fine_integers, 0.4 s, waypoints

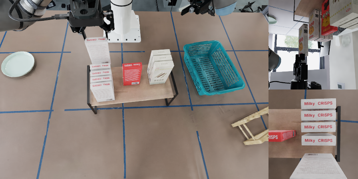R 442 -99 379, 0 0 -100, 7 -100 0, 76. L 372 183 459, 48 -86 -17, 87 48 0, 87. Camera 849 -7 798, -41 8 -91, 7 100 5
44236,-9896,37869,-31353,-1041,5,7596,37195,18341,45852,9160,15592,-7747,8739

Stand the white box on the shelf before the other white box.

45617,-9799,33541,-31349,-1054,13,7560,37195,18341,45852,9150,15596,-7734,8760
